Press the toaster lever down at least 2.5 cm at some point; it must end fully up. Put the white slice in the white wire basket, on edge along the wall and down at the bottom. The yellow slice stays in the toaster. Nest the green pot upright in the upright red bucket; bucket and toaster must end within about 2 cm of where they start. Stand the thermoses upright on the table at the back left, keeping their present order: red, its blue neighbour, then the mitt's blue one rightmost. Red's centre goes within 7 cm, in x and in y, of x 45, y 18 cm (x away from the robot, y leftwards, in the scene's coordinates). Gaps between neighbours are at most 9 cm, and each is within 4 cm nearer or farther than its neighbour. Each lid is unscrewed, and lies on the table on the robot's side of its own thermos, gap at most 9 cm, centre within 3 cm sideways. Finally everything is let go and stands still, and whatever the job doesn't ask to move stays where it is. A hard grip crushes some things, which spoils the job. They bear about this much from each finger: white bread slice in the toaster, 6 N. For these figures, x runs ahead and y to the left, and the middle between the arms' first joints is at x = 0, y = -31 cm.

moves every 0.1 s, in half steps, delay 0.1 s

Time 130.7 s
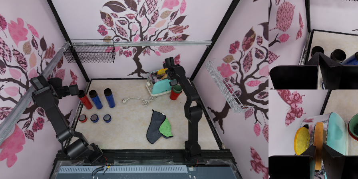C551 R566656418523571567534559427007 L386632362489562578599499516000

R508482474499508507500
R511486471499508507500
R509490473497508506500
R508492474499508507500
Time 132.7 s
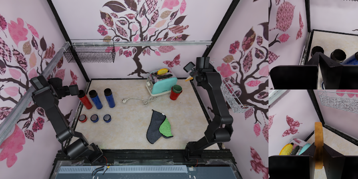C551 R601625385537557574572533439007 L386632362489562578599499516000

R560450458498482465500
R560450458495484465500
R560450458495484465500
R561450456496484466500
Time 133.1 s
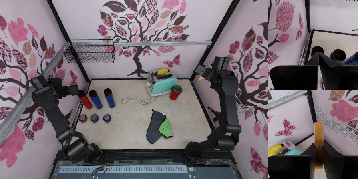C551 R612616378540551577583516447007 L386632362489562578599499516000

R561452456498484465500
R560450458498482465500
R560450458496482466500
R557450458496482466500
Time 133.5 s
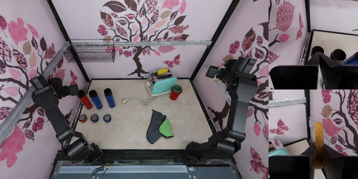C551 R627605368540542581591492459007 L386632362489562578599499516000

R558450456498482465500
R560452458496484463500
R561452459495484465500
R533470477498490479500
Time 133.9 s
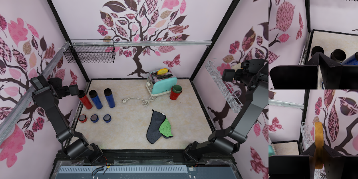C551 R638597360540535585591473469007 L386632362489562578599499516000

R510490493500496494500
hold
hold
hold
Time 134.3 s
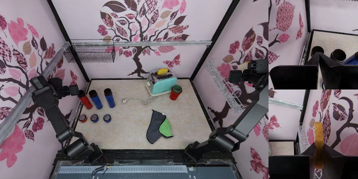C551 R641594358539534586590468472007 L386632362489562578599499516000

hold
R503510500496498499500
R506522500493498496500
R508532500491498497500
R508526500493498499500
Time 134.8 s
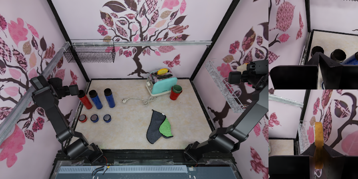C551 R642597359538536585590466474007 L386632362489562578599499516000

R508522500493498499500
R507524498493498499500
R508530500490498499500
R506522500493498499500
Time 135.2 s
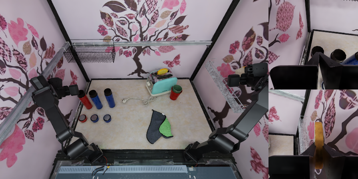C551 R643603358537541583591464478007 L386632362489562578599499516000

R504522498491500497500
R506530500486502500500
R504530498483502498500
R504530498483502498500
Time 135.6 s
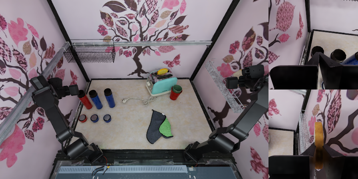C551 R644608358537548580590461481007 L386632362489562578599499516000

R504522498489500500500
R504522498489502500500
R504526498486504500500
R506534500483506500500
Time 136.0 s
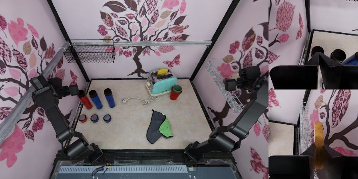C551 R644612358538553576590460484007 L386632362489562578599499516000

R506532500484506502500
R503522500489504500500
R503522500492502500500
R504524498490504499500
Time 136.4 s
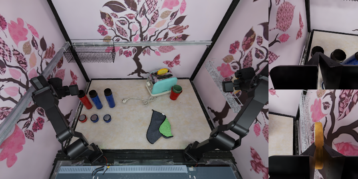C551 R645618357540561569590458485007 L386632362489562578599499516000

R504526498489504500500
R504524498490504499500
R504516498494504500500
R503516500494502500500
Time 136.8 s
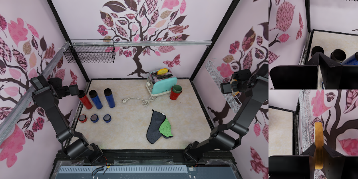C551 R645623357542565564589457486007 L386632362489562578599499516000

R504514498494502500500
R504518498493502499500
R503516500494502500500
R503512500
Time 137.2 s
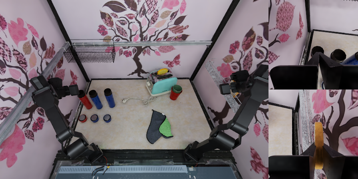C551 R646625357543567561589456487007 L386632362489562578599499516000

R501502499497500500519
R500502500497500500519
R500502500500500500508
hold
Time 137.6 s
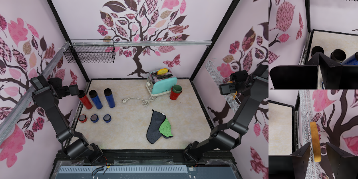C551 R646626357543568560589456487028 L386632362489562578599499516000

hold
hold
hold
R491482486
R481464474
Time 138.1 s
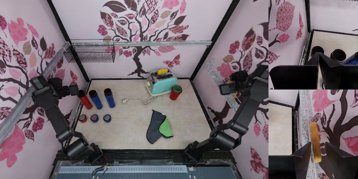C551 R646625356543567560589456487027 L386632362489562578599499516000

R487472479
R493492493
hold
hold
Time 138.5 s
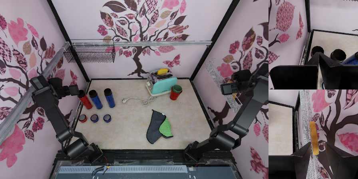C551 R644621353543567560589456487027 L386632362489562578599499516000

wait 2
R490500502504502496494
R479502502507504493494
R476504508510506490495
R478508509510506490500
R483516512508506488492
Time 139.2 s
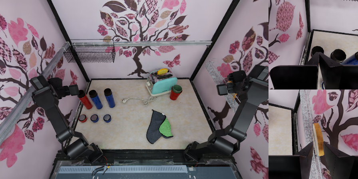C551 R640622355548562562586451483016 L386632362489562578599499516000

R488516513508506488500
R493520516510506490494
R496520516510506490500
R500522511510506490491
